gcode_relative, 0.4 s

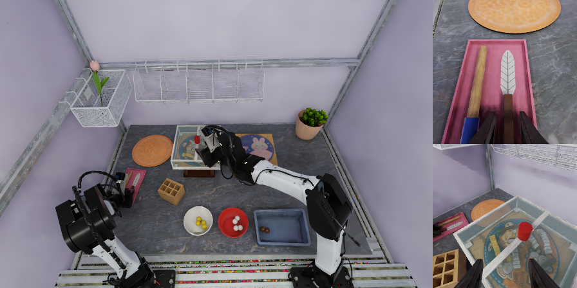R 421 106 233, 66 66 -36, 71 -71 -1, 50. L 348 443 20, 77 -13 -62, -16 -99 1, 27. Camera -113 52 887, 64 0 -77, -2 -100 -1

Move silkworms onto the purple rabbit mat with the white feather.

T1 G91 G1 X28.6 Y1.2 Z-1.3 A0.1 B0.0 C-1.1 S49.7
T2 G91 G1 X0.6 Y0.0 Z0.7 A0.0 B0.0 C0.0 S27.3
